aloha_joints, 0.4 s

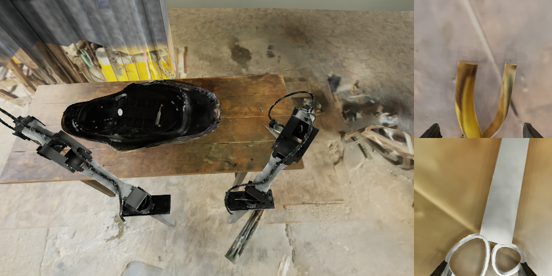R joints -39 111 72 -51 0 -81, 267 -443 13, 0 0 -100, 68 -74 0, 61. L joints 56 140 125 -69 -5 -8, 262 656 40, -2 13 -99, 90 -42 -8, 73. Camera -184 -27 989, 46 -2 -89, -5 -100 0
[0.985, 2.448, 2.180, -1.205, -0.095, -0.140, 0.79, -0.675, 1.938, 1.250, -0.884, 0.005, -1.413, 0.65]

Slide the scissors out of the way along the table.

[0.985, 2.488, 2.171, -1.235, -0.119, -0.139, 0.80, -0.675, 1.938, 1.250, -0.884, 0.005, -1.413, 0.64]
